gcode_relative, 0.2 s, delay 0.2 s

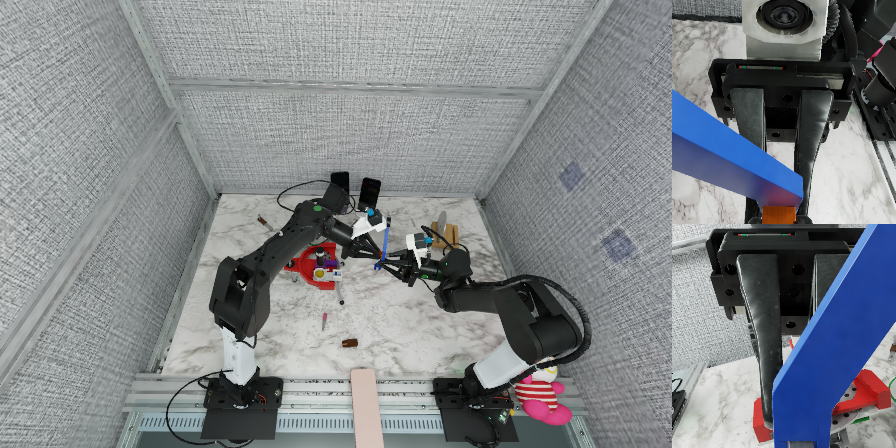R 294 -65 215, 17 98 6, 97 -15 -21, 18. L 302 -43 241, -23 -86 -46, -97 14 22, 13. Camera -100 82 882, 62 -2 -79, 0 -100 2

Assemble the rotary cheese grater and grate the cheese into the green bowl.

T1 G91 G1 X0.0 Y0.0 Z0.0 A0.0 B0.0 C0.0 S0.0
T2 G91 G1 X-0.2 Y-0.3 Z0.1 A0.0 B0.0 C0.0 S0.0
